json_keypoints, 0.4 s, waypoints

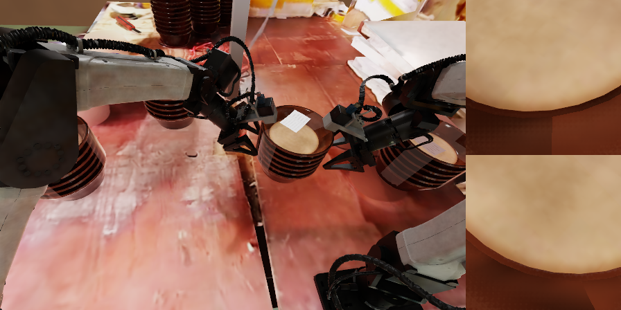R 270 -308 83, 18 66 -73, 97 -25 1, 64. L 332 -146 76, -20 -74 -64, -93 34 -11, 65. Camera -15 -14 465, 62 -14 -78, -13 -99 7
{"right": {"points": [248.4, -387.2, 171.0, 229.6, -297.8, 82.6, 311.0, -319.2, 83.7]}, "left": {"points": [356.3, -56.8, 152.7, 292.8, -131.3, 71.4, 371.7, -160.4, 80.4]}}

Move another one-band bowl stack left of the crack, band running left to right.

{"right": {"points": [200.6, -376.7, 171.7, 193.1, -277.9, 92.0, 271.9, -306.9, 92.9]}, "left": {"points": [325.0, -79.0, 166.5, 246.3, -145.5, 92.0, 318.2, -187.8, 101.0]}}
